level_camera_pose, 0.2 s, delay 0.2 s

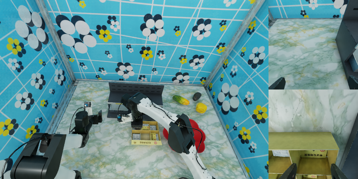R 42 738 372, 7 100 -1, 3 1 100, 51. L -244 715 448, 1 40 92, 100 -1 -1, 93. Camera 797, 2 74 67, 100 -3 0
R510685343507600499503501600051 L439679362501540592600499499093

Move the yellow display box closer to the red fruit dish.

R515675342506600497501503600055
